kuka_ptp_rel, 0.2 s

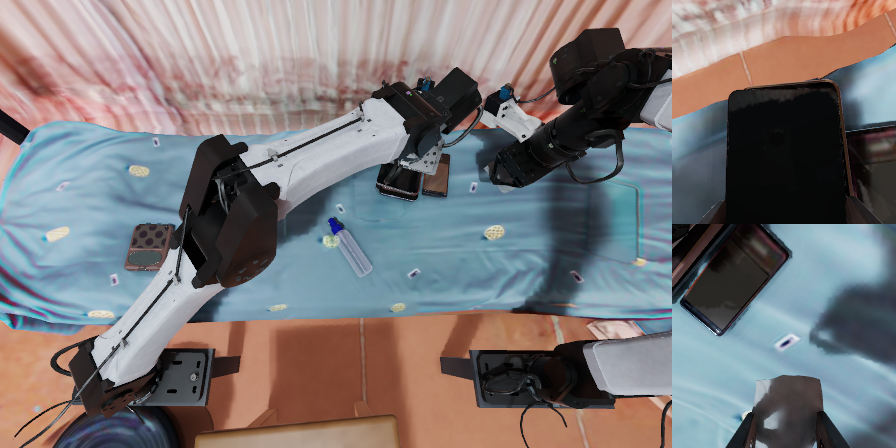R joints 3 96 69 -54 -6 -29, 332 -288 90, 16 11 -98, 53 -85 -1, 39. L joints -52 150 137 -52 -17 -32, 407 -125 45, 48 -14 -86, -29 -96 -1, 74. Camera 42 8 559, 38 1 -93, 1 -100 0

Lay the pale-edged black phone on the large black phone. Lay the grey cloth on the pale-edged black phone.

R: GRIP(35.3)
L: PTP_REL {A1 0.06, A2 0.06, A3 -1.47, A4 1.68, A5 -0.03, A6 -0.05}
L: GRIP(63.1)
